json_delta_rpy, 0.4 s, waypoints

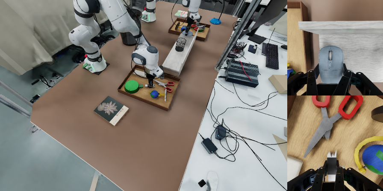R 540 -505 21, 0 0 -100, 53 -85 0, 25. L 577 260 101, 1 0 -100, 6 -100 1, 61. Camera 839 -1129 866, -29 49 -82, 87 49 -1

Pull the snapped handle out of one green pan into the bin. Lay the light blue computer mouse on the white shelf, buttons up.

{"right": {"grip": 0.00}, "left": {"position": {"x": 0.6, "y": -1.0, "z": -12.6}, "rotation": {"roll": -0.1, "pitch": 0.0, "yaw": -0.1}, "grip": 0.25}}
